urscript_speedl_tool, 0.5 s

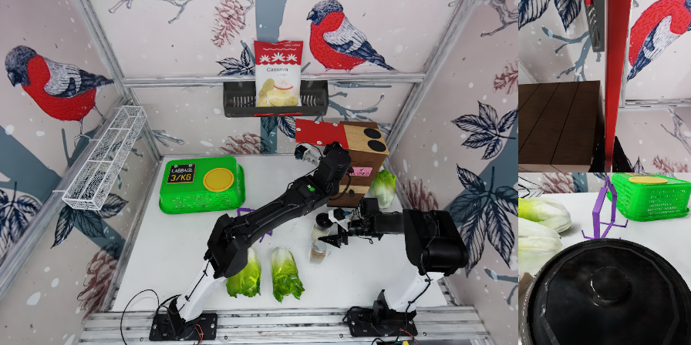R 228 822 430, -92 35 16, 17 -1 99, 77. L 239 527 568, 32 6 95, 9 -100 3, 5. Camera 884, -1 75 66, 100 1 0

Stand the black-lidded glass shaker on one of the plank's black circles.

speedl(in_tool([0.000, 0.000, 0.000, 0.00, 0.00, 0.00]), a=5) # right
rq_move(45) # right
speedl(in_tool([0.000, 0.001, -0.001, 0.01, 0.00, 0.00]), a=5) # left
rq_move(255) # left
